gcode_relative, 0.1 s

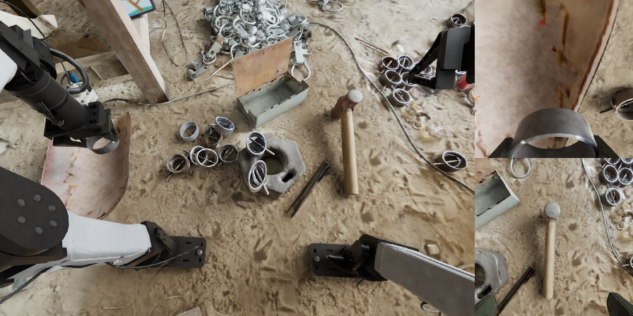R 280 -272 307, 49 1 -87, 2 -100 1, 92. L 240 383 145, -3 8 -100, 32 -94 -8, 65. Camera 38 26 542, 38 6 -92, 5 -100 -4

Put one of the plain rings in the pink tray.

T2 G91 G1 X-3.8 Y7.1 Z-4.3 A0.0 B0.6 C-2.0 S23.0
